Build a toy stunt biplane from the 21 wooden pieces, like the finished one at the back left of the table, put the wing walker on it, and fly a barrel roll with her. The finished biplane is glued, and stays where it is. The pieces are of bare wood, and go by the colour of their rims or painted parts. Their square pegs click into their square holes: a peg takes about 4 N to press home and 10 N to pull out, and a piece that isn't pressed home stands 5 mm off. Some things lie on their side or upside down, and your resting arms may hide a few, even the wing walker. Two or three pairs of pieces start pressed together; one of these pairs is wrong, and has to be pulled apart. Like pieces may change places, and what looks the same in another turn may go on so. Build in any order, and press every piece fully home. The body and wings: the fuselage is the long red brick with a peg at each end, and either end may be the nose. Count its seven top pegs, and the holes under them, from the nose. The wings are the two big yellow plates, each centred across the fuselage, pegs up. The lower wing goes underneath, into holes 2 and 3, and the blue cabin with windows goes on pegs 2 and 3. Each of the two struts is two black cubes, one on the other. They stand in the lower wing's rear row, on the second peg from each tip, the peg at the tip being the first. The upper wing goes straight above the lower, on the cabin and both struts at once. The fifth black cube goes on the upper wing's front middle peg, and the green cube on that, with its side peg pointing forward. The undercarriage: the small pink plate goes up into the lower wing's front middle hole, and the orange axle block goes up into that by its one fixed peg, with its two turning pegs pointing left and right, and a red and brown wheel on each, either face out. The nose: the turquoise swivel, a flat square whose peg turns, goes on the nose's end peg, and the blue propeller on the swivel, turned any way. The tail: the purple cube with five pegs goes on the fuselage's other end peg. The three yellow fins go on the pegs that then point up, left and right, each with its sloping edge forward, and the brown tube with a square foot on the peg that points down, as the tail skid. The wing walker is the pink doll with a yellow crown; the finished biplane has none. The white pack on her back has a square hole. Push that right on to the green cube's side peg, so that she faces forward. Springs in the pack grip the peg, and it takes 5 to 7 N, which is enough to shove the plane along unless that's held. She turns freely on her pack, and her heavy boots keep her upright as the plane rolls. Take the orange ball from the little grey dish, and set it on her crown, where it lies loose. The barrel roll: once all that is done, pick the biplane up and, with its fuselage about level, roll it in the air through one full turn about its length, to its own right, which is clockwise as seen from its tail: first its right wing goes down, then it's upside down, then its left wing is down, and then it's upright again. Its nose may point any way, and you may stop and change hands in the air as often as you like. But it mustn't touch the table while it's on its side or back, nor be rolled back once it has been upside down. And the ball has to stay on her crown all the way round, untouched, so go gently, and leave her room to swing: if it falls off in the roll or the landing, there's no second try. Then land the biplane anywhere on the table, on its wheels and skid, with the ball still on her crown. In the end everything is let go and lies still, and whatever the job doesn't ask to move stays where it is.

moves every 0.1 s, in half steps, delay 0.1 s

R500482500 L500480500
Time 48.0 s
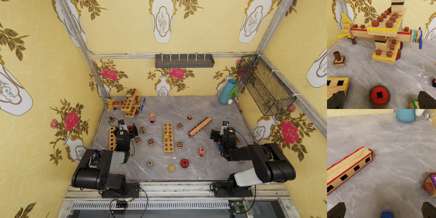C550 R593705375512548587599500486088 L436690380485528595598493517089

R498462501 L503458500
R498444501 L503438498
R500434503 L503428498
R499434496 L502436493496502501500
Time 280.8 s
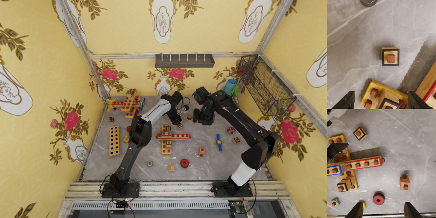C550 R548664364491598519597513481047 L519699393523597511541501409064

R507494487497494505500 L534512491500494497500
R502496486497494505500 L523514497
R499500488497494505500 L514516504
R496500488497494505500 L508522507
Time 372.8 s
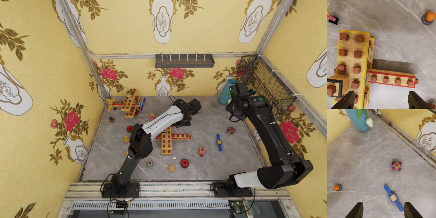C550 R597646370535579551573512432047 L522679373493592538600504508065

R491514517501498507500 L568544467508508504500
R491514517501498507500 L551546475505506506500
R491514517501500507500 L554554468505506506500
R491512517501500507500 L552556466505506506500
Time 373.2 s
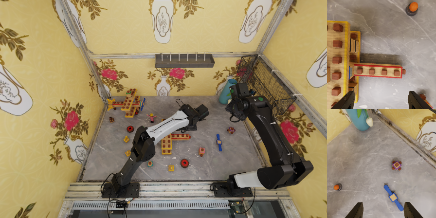C550 R597646370534579551573512433047 L530680367497591540600503502065

R494510518 L560556460507508505500
R495508517 L549550472507506505500
R497506512 L551552465507506505500
R499502506 L550554460507506505500
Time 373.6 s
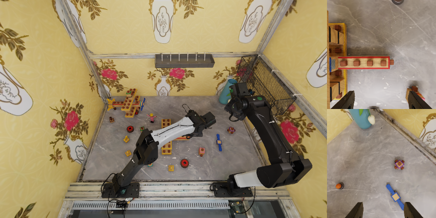C550 R596648372532580551573514433047 L538684360500591542600501497065

L557558453508508504500
L544554465507506505500
L545556460507506505500
L545556457508506504500
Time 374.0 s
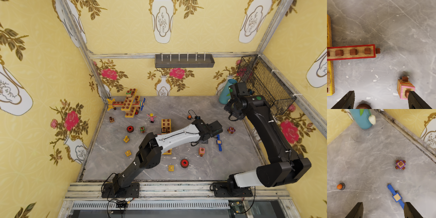C550 R596648372532580551573514433047 L546687351504590544600500491065

L549560449508506504500
L539554462507506505500
L536554461505506503500
L529550469505504503500
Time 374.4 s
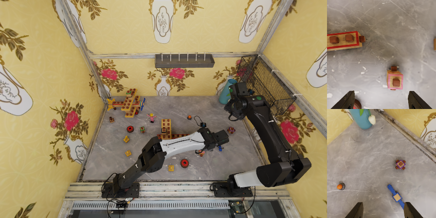C550 R596648372532580551573514433047 L552691344507589545599499486065

L526550472508502504500
L524548476508502504500
L521548475507502505500
L515550490505502506500
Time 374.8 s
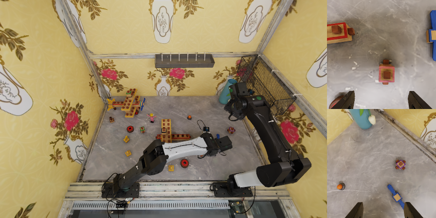C550 R596648372532580551573514433047 L556693338511588546599497483065

L509550505505500506500
L506552513505498506500
L504552515506498508500
L504552515505498509500
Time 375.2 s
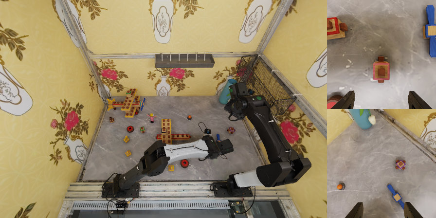C550 R596648372532580551573514433047 L558695338512588546598496482065

L502552516505498509500
L501546514505498509500
L498540514503498508500
L497536512505500509500
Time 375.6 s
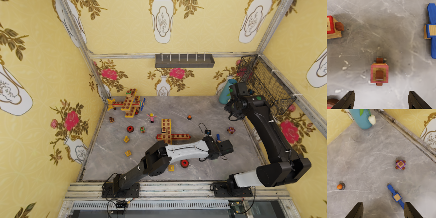C550 R596648372532580551573514433047 L558698338512588547598496483065

L497536512505500509500
L496534511505500509500
L496534511505500509500
L495532509502500509500
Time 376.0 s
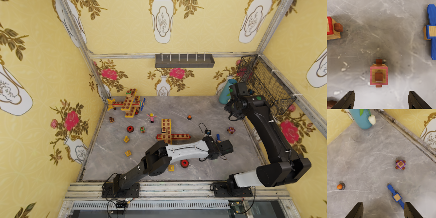C550 R596648372532580551573514433047 L559699339512587547598496483065

L495524507502500506500
L497510502
hold
L503492500
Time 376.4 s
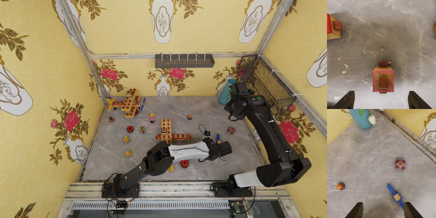C550 R596648372532580551573514433047 L558703340508587548598500483065

L502494499
L502494499
L502494499
L502494499
L502494499
L502494499
L502494499
L502494499
L504508505
L504522512
L504532518
L502542522
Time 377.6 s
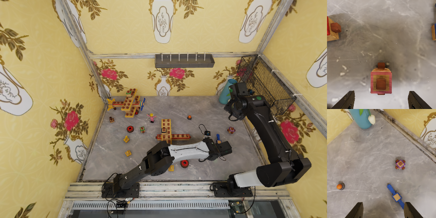C550 R596648372532580551573514433047 L559704341510587549598499482065

L500546523
L502550519
L501552514
L500548510497500505500
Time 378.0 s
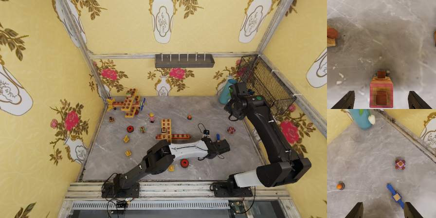C550 R596648372532580551573514433047 L559706344510586550599498483065

L499542508
L499538508
L502528503
L504518499497500500500
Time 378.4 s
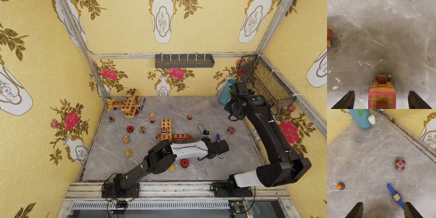C550 R596648372532580551572514433047 L559710345509587549599500483065

L506514498497500500486
L506514498497500500486
L503514498497500500460
L503514498497500500460
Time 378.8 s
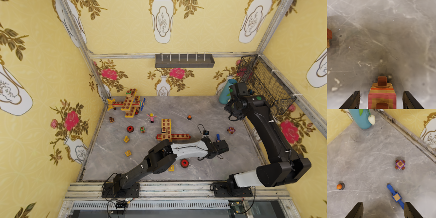C550 R596648372532580551572514433047 L559710345509586549599499483043

L503514498497500500465
L503516498497500500471
L503514498497500500471
L503514498497500500471
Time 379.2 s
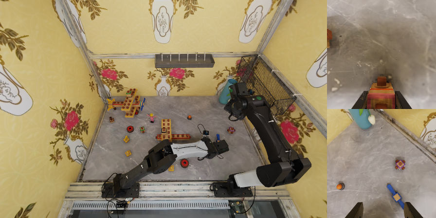C550 R596648372532580551572514433047 L559710345509586550599500483030

L503514498
L503514498
L503514498
L503512498
L503512498
L503512498
L503512498
L503512498
L502512499
L502512499
L502510499
L502510499
L502510499
L502510499
L502510499
L502484499
L503458498
L501452507494496489490
L495446517488492481490
L491440530485486471490
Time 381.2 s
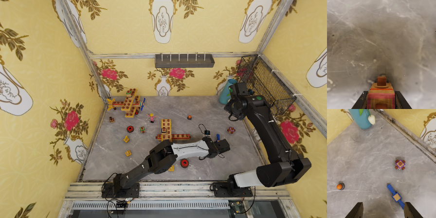C550 R596648372532580551572514433047 L561710345512588546598496483030

L491436537482482461490
L496430544482480455490
L502422544483480450490
L508414542483484447490
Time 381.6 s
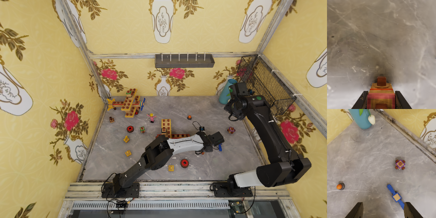C550 R596648372532580551572514433047 L560710350520591537598481492030

L511404540485486443490
L513392538486488440490
L514380537489488437490
R479508506510498513517 L514366537491490433490
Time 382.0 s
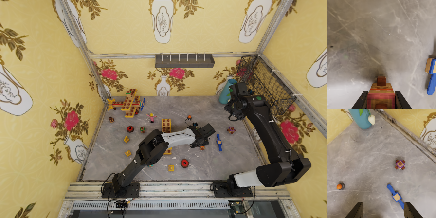C550 R596648372532580551572514433047 L559709356536589529592462505031

R460516514517496525517 L511360537492492432490
R441524519524494537509 L506356536492494432490
R429526526528492545500 L502354534495496433490
R418524532530488548500 L494348531497498431490
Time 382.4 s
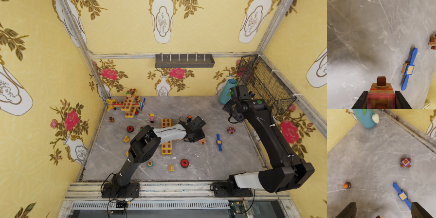C550 R593650372524578557570527434063 L557700364558578524577438517031

R412520534531486549500 L489344524497500431490
R410514531532484551500 L481336520501504430490
R429506526524486540500 L490354513505504445490
R427502524524484540500 L485352510508506445490
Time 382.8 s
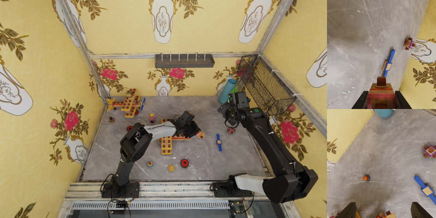C550 R583654373507574567565548441063 L552691368575563521559423523031

R425500521525482541500 L474350503508510443490
R416508513526480546500 L456346496507512438490
R430502512519482536500 L464360500512510450490
R447492514515486526500 L483372498515508460490
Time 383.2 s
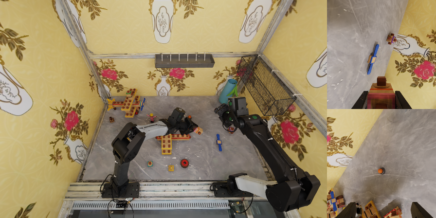C550 R577656374494568573559562448063 L548684370585550517545414526031

R446492512517484528500 L479372486516512459490
R437500504518480532500 L456372473515514455490
R438506498515480532500 L449376474515512458490
R435498498516478533500 L439368477521514455490
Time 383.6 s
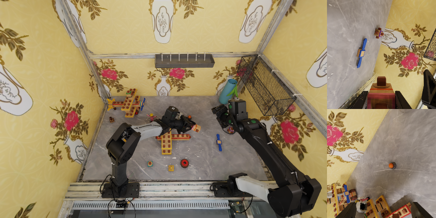C550 R571656374482561577552572455063 L541677369592536514532409525031

R432494498519478536500 L437366468526518452490
R434494494517478535500 L437378458525520455490
R432494488517474535500 L430390451527522456490
R430490486519472536500 L430398443529524459490
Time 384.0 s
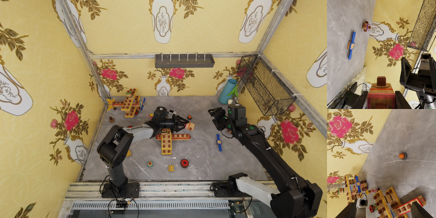C550 R566657372471554579545580462063 L533670367597521510519404522031

R435490485517474535500 L436406441530522464490
R430490476519470536500 L448424447529518469490
R425488470519466541500 L459442451529516475490
R422490457521462542500 L473444463527512479490
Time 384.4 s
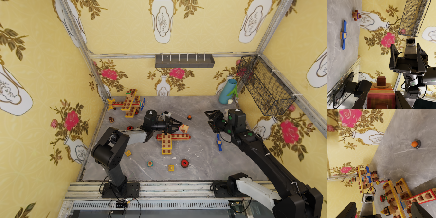C550 R558658369455543578534589471063 L523668361600508502507402517031

R422488450521460542500 L483440475525508483490
R423484441521456542500 L493436485522504485490
R426482436521454542500 L494444489517502489490
R430484428521452542500 L493450491514500492490
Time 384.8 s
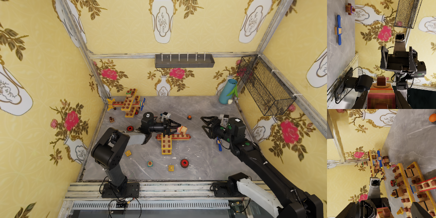C550 R551660362439530574522595480063 L522666359600504499504401512031

R435488421520452538500 L494454492514498492490
R448484437518460529500 L494454492514498492490
R456480441517464525500 L494456492512498493490
R461482444515466522500 L493466495511498494490
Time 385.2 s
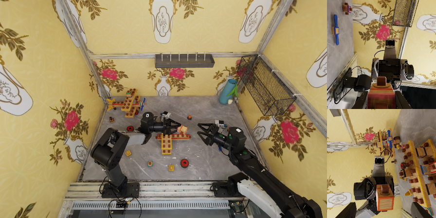C550 R545661353425515564509599487063 L522664359600502499502401510031

R464492442513466520500 L496482498506498498490
R468496446511470517500
R474494457510476513500 L500508503
R473490473509480508500 L500508503
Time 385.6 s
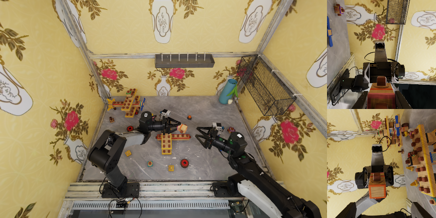C550 R541661347417506556502600491063 L521660358600499499499400505031

R472490484509484505500 L501506502
R470494491508486504500 L501506502
R471496495505488503500 L500506500
R475494497505492503500
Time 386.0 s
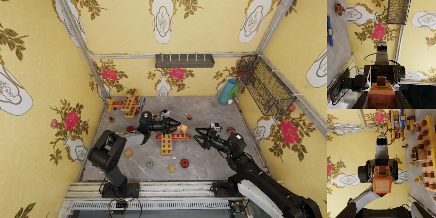C550 R539660346415504553500600493063 L521660358600500499500400506031

R476488499508494504500
R482482496511494504500
R488482497511496504500
R490482497508496504500
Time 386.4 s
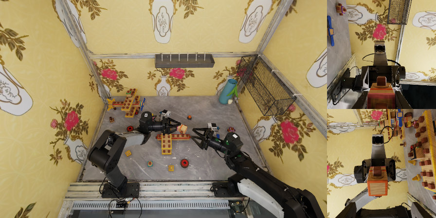C550 R536662347415505552501600492063 L521661358600500499500400506031

R491482495508494504500
R491484495508494504500
R491484495508494504500
R491486495507494502500
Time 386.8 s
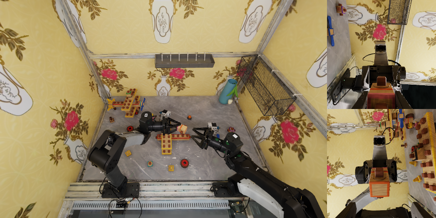C550 R536661347415504552500600493063 L521661358600500499500400506031

R492490493504494502500
R496494495
R498496497
hold
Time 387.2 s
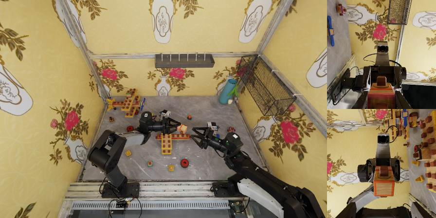C550 R535660347414502551499600495063 L521661358600500499500400506031

hold
hold
hold
hold
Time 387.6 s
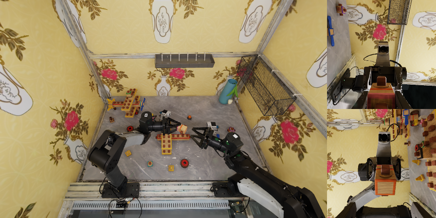C550 R535660346413501550499600496063 L521661358600500499500400506031

R489502506
R479502512498504501500
R470500516
R472496522501506502500
